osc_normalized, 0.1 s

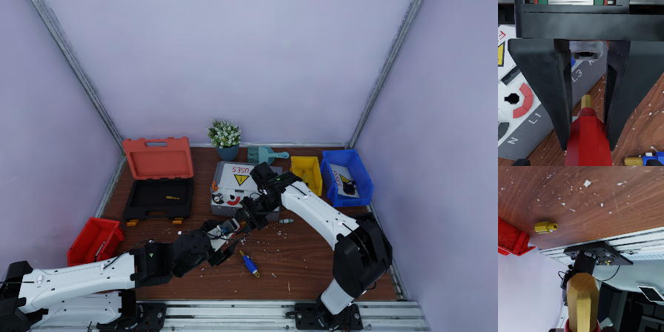R 209 -22 186, -25 69 -68, -76 -58 -30, 26. L 183 2 204, 65 -56 -51, -74 -60 -29, 68. Camera -117 -69 877, 64 1 -77, 0 -100 -1

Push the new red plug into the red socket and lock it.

[0.000, 0.000, 0.000, 0.000, 0.000, 0.000, 0.68, -0.001, 0.003, 0.008, 0.000, 0.000, 0.000, -0.44]
